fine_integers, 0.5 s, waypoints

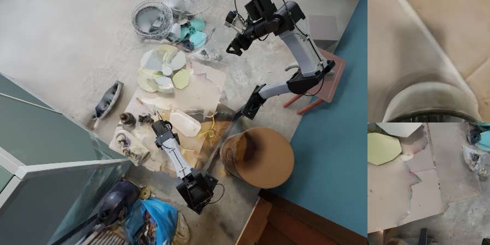R 275 -357 302, 46 1 -89, -1 -100 -1, 92. L 300 167 27, -2 0 -100, -67 -74 1, 4. Camera 212 169 974, 9 -14 -99, -85 -53 0
27507,-35703,30219,-30410,254,-7422,9220,30044,16748,2668,29270,-11341,-246,352

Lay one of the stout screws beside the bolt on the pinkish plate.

27520,-35702,30241,-30405,261,-7439,9220,29369,14188,10224,28542,-13304,1404,0
